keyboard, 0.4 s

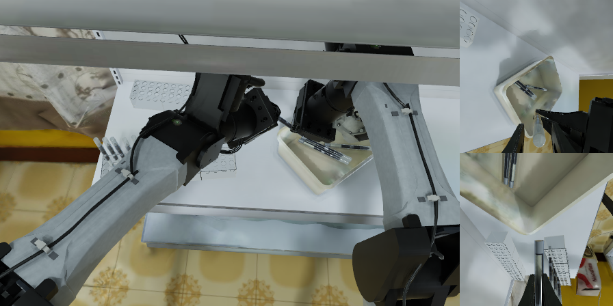R 131 542 336, -30 94 18, -20 12 -97, 9. L 73 498 338, 60 59 54, 67 -74 7, 29. Camera 711, 0 89 46, 100 0 0

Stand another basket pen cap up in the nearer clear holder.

R> w1 x8 L> a3 r2 w2 x1
